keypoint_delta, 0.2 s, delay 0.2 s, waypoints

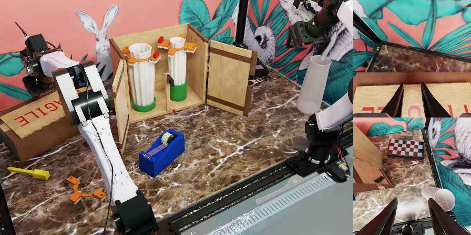R 376 524 1035, -21 80 57, 94 0 35, 63. L -450 673 995, -47 73 49, 72 0 70, 35. Camera 797, 0 62 78, 100 0 0

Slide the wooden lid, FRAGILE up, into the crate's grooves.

R502500501494500496502501501 L490525510497500497503500503
